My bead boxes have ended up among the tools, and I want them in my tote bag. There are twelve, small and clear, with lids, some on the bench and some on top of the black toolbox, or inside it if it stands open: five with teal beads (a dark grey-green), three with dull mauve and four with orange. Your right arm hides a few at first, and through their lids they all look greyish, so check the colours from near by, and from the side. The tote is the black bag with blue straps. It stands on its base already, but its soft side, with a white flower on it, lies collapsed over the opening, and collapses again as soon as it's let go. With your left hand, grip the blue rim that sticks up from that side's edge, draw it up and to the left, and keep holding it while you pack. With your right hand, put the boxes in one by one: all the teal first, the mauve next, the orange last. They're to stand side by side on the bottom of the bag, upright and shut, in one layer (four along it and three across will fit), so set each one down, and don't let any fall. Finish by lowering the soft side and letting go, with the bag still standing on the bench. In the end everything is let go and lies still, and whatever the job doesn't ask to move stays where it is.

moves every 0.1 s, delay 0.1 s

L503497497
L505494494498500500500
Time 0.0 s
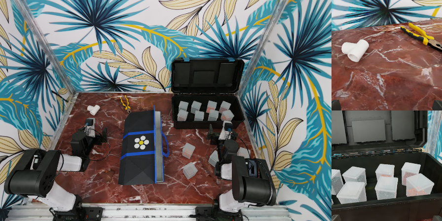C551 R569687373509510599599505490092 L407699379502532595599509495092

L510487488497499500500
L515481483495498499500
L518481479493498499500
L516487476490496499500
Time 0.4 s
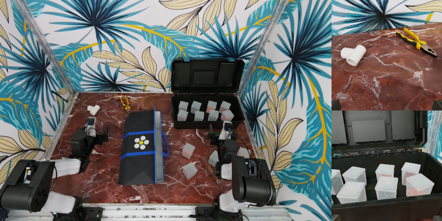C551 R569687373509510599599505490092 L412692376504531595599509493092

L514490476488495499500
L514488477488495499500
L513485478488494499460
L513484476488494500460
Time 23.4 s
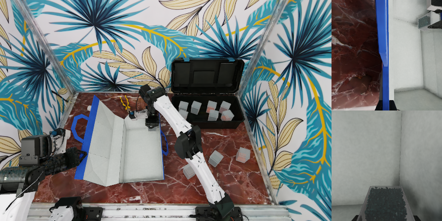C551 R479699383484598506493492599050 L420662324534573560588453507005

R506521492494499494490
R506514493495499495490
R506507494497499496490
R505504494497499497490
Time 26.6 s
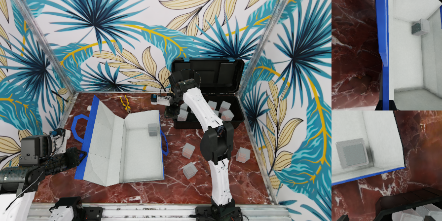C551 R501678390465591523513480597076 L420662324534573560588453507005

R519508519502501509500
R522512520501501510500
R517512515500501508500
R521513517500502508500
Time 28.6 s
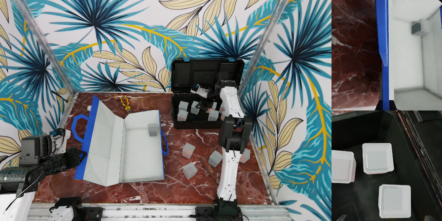C551 R546689416451579537539482590076 L420662324534573560588453507005

R505522505496499506500
R503522504496499506500
R503522504496499506500
R503522504495499506500
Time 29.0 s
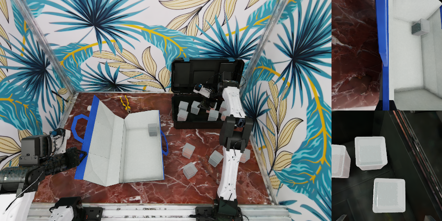C551 R550691418450578537540483590076 L420662324534573560588453507005

R504522504495500506500
R501522502495500506500
R498521499495499505500
R496520499495499505500
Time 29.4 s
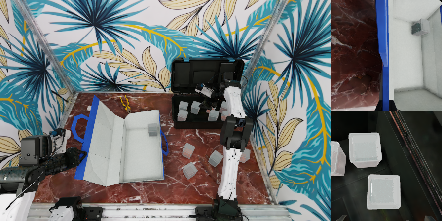C551 R552691419450578538541483590076 L420662324534573560588453507005

R496520499495499505500
R495520500496499505500
R496520500496499505500
R497518500496499504500
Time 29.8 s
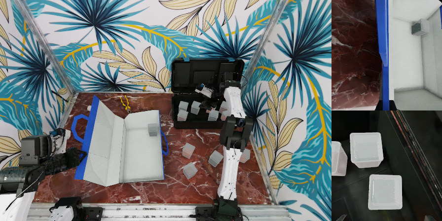C551 R552692419449578537541485590076 L420662324534573560588453507005

R498513500498500503500
R499505501
R500498501
R500496501
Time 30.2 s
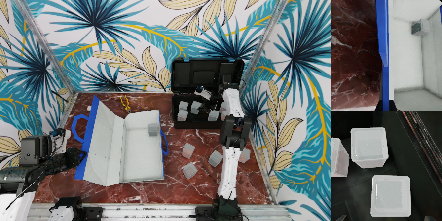C551 R551697419446577534541489591076 L420662324534573560588453507005

R501497500
R501497500
R501495500
R500494500
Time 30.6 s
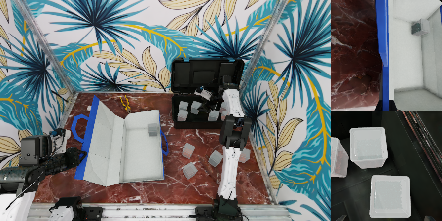C551 R551698419446577534541489591076 L420662324534573560588453507005

R500494500
R500494500
R500494500
R500494500
R500494500
R500495500
R500496500
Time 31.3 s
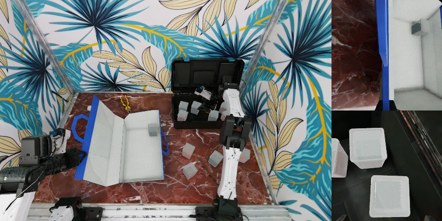C551 R551698419446577534541489590076 L420662324534573560588453507005

hold
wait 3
R500503503
R499506507501500499500
R497513510
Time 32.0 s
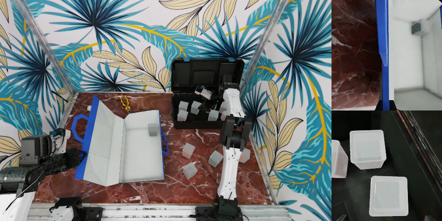C551 R551696419446576535541487590076 L420662324534573560588453507005

R495523512
R494532512
R493540512
R491544510497501500500
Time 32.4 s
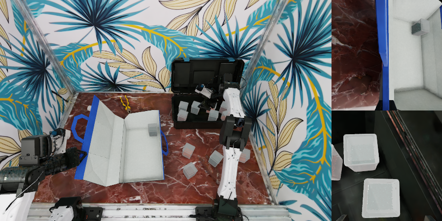C551 R552695422446575538542484589076 L420662324534573560588453507005

R489547507495500500500
R490545505495500499500
R492543504495500499500
R494538502495500499500
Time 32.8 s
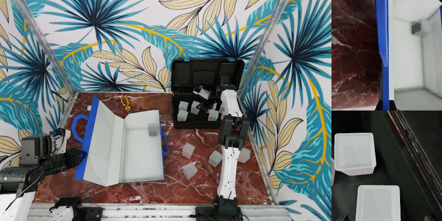C551 R549700423446575538542485589076 L420662324534573560588453507005

R495535501495500499500
R496534500495500499492
R496533500495500499492
R496533499495500499500
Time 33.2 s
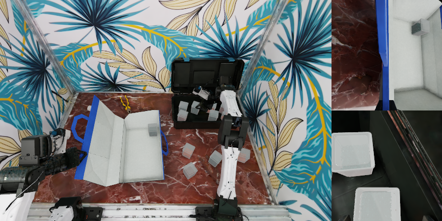C551 R549701424446575539543484589071 L420662324534573560588453507005

R496532499495500499500
R496532499495499499500
R496529499495499499500
R497526498495499499472
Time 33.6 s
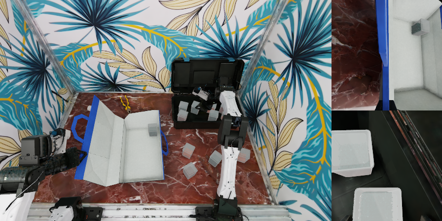C551 R549704424446575538543486589068 L420662324534573560588453507005

R499510498498500499472
R501493500501500500485
R502492500502500499491
R502492500502500499491
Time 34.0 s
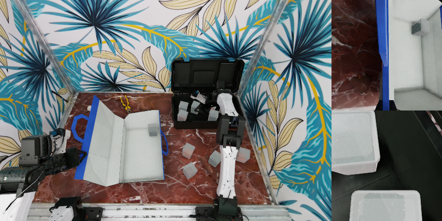C551 R548711423446577534542490590051 L420662324534573560588453507005

R502492500502500499491
R502483500
R503473499
R506451498504500499490
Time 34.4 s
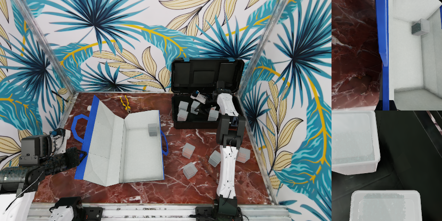C551 R548711423446577534543490590050 L420662324534573560588453507005

R507429497508500500490
R504411496514499501490
R501422496513498502490
R500415495516498502490
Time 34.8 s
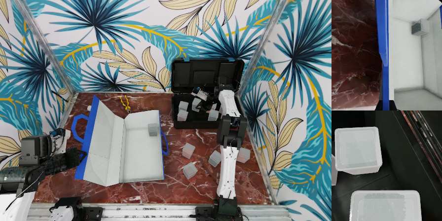C551 R548703422448578534542489590050 L420662324534573560588453507005

R488420489515496503490
R477419483515494503490
R465430479513492504490
R457441479511491504490
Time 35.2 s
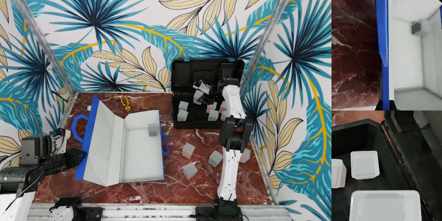C551 R547681419448574543541477588050 L420662324534573560588453507005

R451455480508490504490
R463467488507492504490
R466474488506493505490
R466475487505494505490
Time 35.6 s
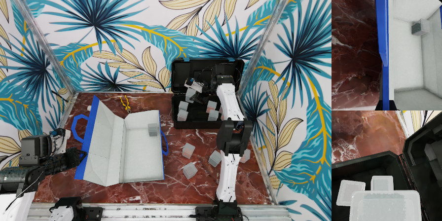C551 R534674413444573541533474591050 L420662324534573560588453507005

R459473484505494504490
R464469489507495504490
R462469488507494504490
R465471489506495504490
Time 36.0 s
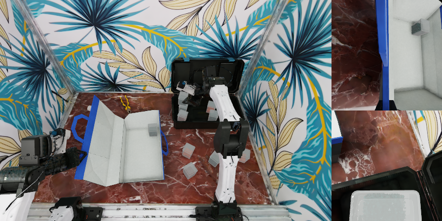C551 R523674408441573535527476593050 L420662324534573560588453507005

R462475487505495504490
R469476490505496503490
R466476488505496503490
R465474489505496504490
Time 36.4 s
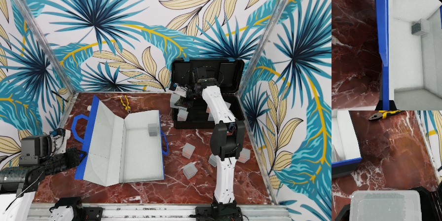C551 R513673404439573531522477595050 L420662324534573560588453507005

R461474486505495504490
R468474489505496504490
R467475489505496504490
R467475488504496504490
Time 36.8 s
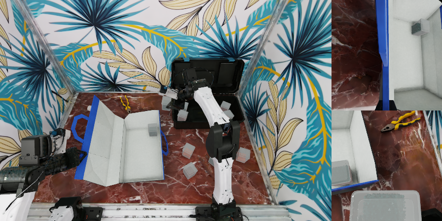C551 R501673399438574526515479596050 L420662324534573560588453507005

R461475487504496504490
R467474489505496504490
R465474489505496505490
R465474491505496505490
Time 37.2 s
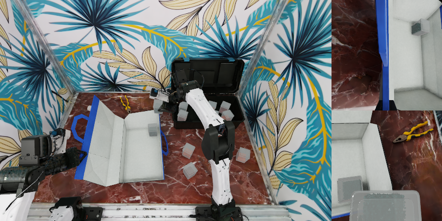C551 R490673393437574521510480598050 L420662324534573560588453507005

R461474490504496505490
R466474493505496505490
R464482492502496504490
R464493492500496503490
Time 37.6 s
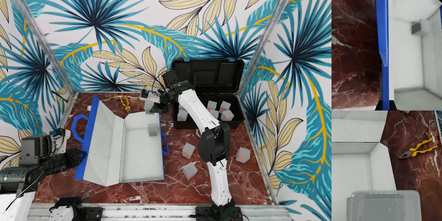C551 R479669389434573520504478597050 L420662324534573560588453507005

R459498490498496502490
R467499490498496502490
R467503490497496501490
R468506491497497501490
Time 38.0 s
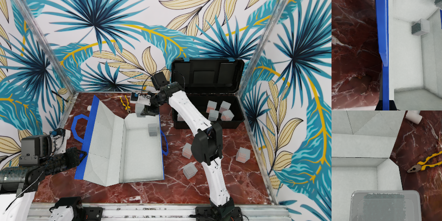C551 R468671384434574515499479598050 L420662324534573560588453507005

R466509491497497501490
R470509491497497501490
R478511493497497501490
R486510499498499501490
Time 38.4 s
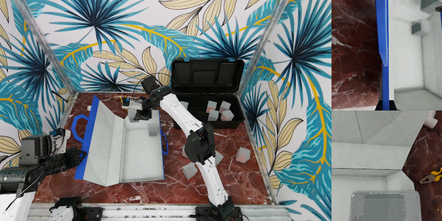C551 R459676380435576509494483598050 L420662324534573560588453507005

R490510502498500501490
R490510502
R489511501498500501490
R489509500
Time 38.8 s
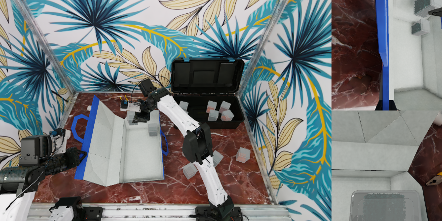C551 R458680380437577507493486599050 L420662324534573560588453507005

R489508501499499501490
R490508502
R490508503
R490505502500499502490
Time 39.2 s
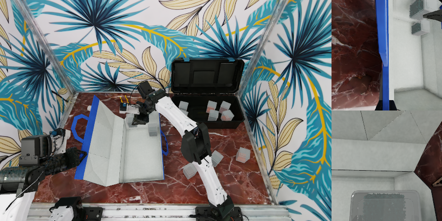C551 R457684379438579505493488599050 L420662324534573560588453507005

R490502502
R491501502500499503490
R492499503500499503490
R492497504501500503490
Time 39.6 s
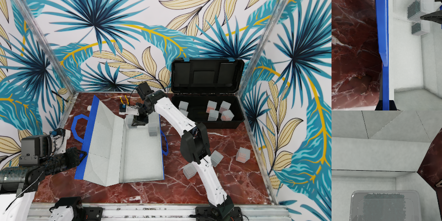C551 R456686379439579504492489599050 L420662324534573560588453507005

R492496503501500504490
R493494503501500504490
R493494503501499504490
R494495502500499503490
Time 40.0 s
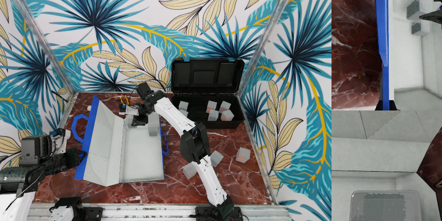C551 R456686379439579505493488599050 L420662324534573560588453507005

R495496501
R497497499
R499498497
R499498498
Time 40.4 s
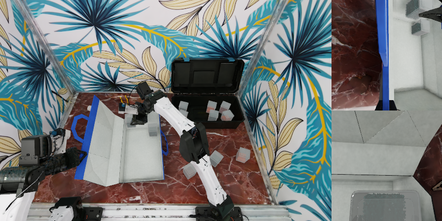C551 R455685380437578505492488599050 L420662324534573560588453507005

R500499499
hold
hold
hold
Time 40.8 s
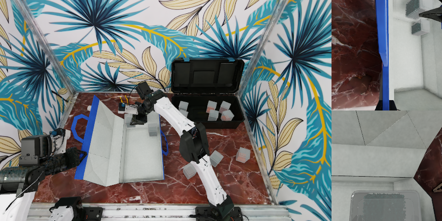C551 R454685380437577504492488599050 L420662324534573560588453507005

R499505500
R496509499498500500490
R492517501497500500490
R487524502496500500490
R486529503496500501490
R487529503497500501490
R492527502
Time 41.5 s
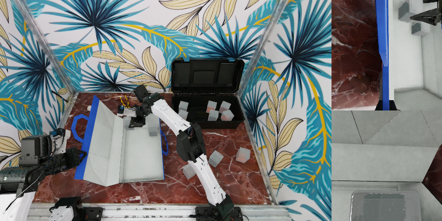C551 R451692380437578500492493599050 L420662324534573560588453507005

R496529501
R500531499499501500490
R501525500
R499514502
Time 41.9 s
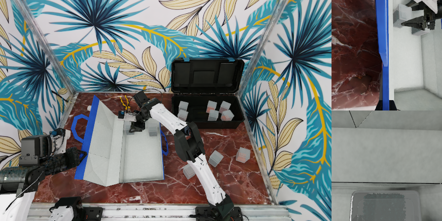C551 R451703379438578497492497600050 L420662324534573560588453507005

R499508502502500502490
R500503502
R500501501
R501502500
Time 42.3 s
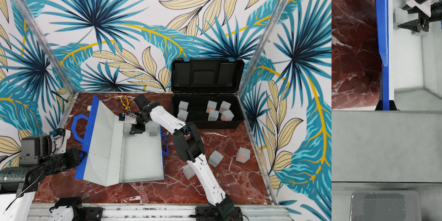C551 R450707379437578498492496600050 L420662324534573560588453507005

R502503499
R502501499500500500508
R502500499
R502500499
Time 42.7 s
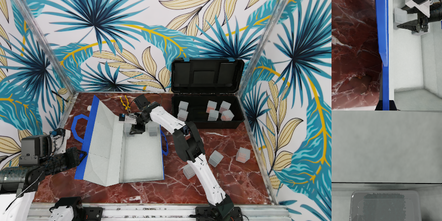C551 R450708379437578498492496600050 L420662324534573560588453507005

R502500499
R502500499
R502498499500500500514
R501496501501500500512
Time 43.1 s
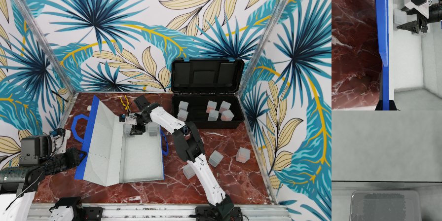C551 R450709379438578498492497600052 L420662324534573560588453507005

R501495501501500500507
R502495501
R502496501
R502496501
R504486501
R506476501
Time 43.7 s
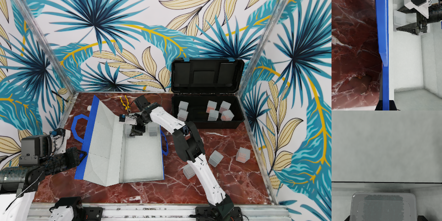C551 R450709379437578497492497600062 L420662324534573560588453507005

R510453501502503500500
R514434502503506500500
R525425499503511498500
R534425497503515495500
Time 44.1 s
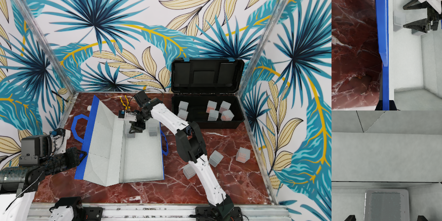C551 R451696378436577499493495600062 L420662324534573560588453507005

R544448494499517491500
R549472493497518489500
R551492492494517487500
R542507494493514487500
